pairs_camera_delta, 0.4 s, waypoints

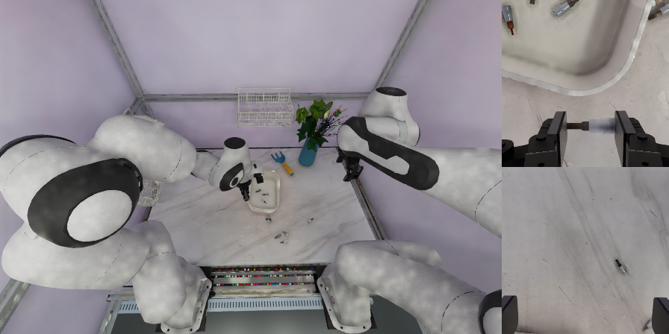R 357 12 732, 0 63 78, 0 78 -63, 85. L -25 127 862, 8 63 77, 22 74 -63, 31. Camera 893, 0 -63 -77

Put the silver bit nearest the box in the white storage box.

L: position x=+55 y=-13 z=+72 rotation rx=+0.0 ry=+2.0 rz=+9.0 grip=-31
